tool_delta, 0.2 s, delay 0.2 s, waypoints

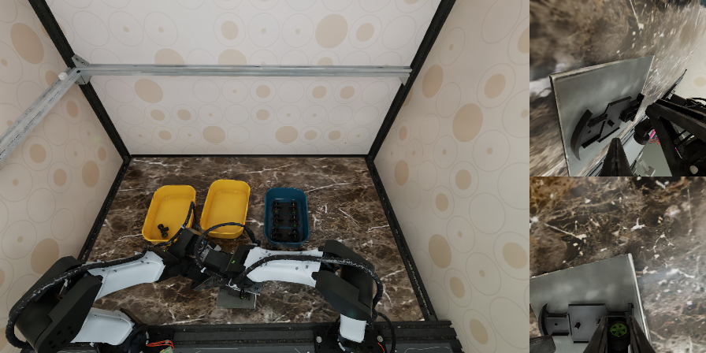R -37 824 273, 5 97 24, 97 1 -26, 20. L -111 829 269, 74 66 -10, 67 -73 15, 0. Camera 866, 1 76 65, 100 -2 0

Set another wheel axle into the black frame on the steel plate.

R501500506501500499494 L501483512501499498500
